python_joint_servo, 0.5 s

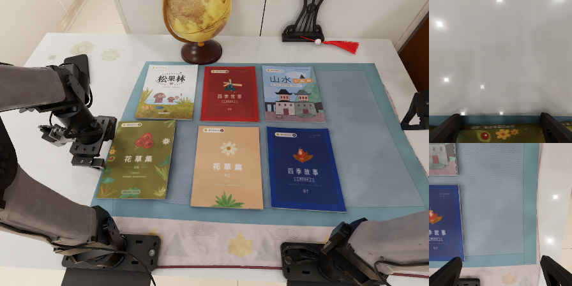R joints -42 84 79 -74 -8 -41, 235 -401 173, 24 0 -97, 0 -100 0, 91. L joints 17 90 48 -45 -2 -73, 238 316 10, 2 6 -100, 100 0 2, 91. Camera -45 -5 545, 51 5 -86, 5 -100 -2
right.servo_j([-0.732, 1.470, 1.383, -1.290, -0.146, -0.715])
right.gripper.move(0.091)
left.servo_j([0.298, 1.575, 0.840, -0.787, -0.034, -1.269])
left.gripper.move(0.091)

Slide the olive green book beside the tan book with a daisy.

right.gripper.move(0.092)
left.servo_j([0.194, 1.526, 0.821, -0.840, 0.010, -1.363])
left.gripper.move(0.092)
